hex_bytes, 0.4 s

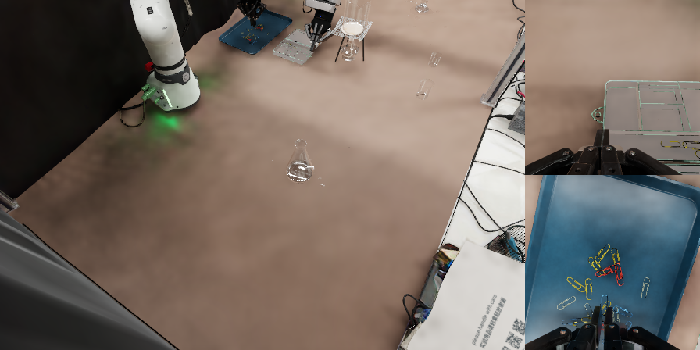R -99 837 1380, 1 100 -1, 93 -1 -37, 7. L 148 872 1221, -35 77 -53, -83 0 55, 2. Camera 900, -6 82 56, 100 7 0

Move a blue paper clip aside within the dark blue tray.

9636ED81D800800800EBB800800800800800800FFF
